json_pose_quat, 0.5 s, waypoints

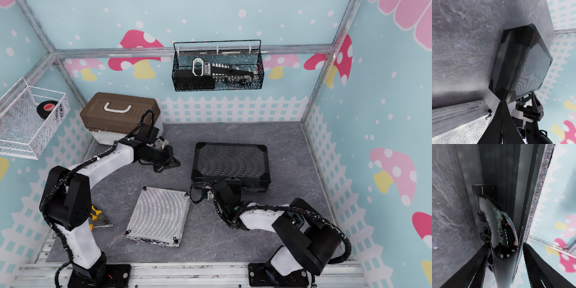R 314 -163 82, 85 -10 -52, 52 1 85, 57. L 386 61 130, 19 -63 -75, 23 -71 66, 0. Camera -127 -100 892, 63 0 -78, -1 -100 -1
{"right": {"position": [0.314, -0.163, 0.082], "rotation": [0.375, 0.631, 0.602, 0.314], "gripper": 0.057}, "left": {"position": [0.386, 0.061, 0.130], "rotation": [0.350, 0.925, 0.144, 0.046], "gripper": 0.000}}

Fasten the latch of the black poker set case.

{"right": {"position": [0.327, -0.156, 0.092], "rotation": [0.366, 0.631, 0.597, 0.334], "gripper": 0.058}, "left": {"position": [0.387, 0.061, 0.131], "rotation": [0.351, 0.924, 0.145, 0.047]}}
